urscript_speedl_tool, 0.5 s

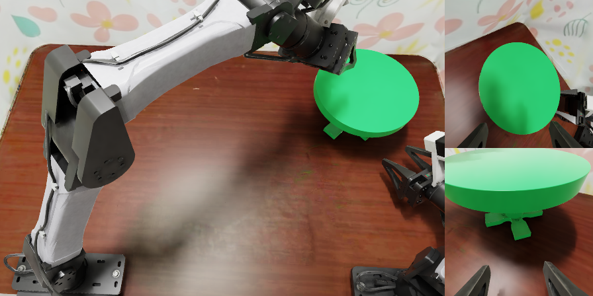R 355 622 271, -44 35 83, 89 2 46, 58. L 193 466 397, 68 70 22, 65 -43 -63, 66. Camera 677, -1 90 43, 100 1 0

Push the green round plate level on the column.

halt
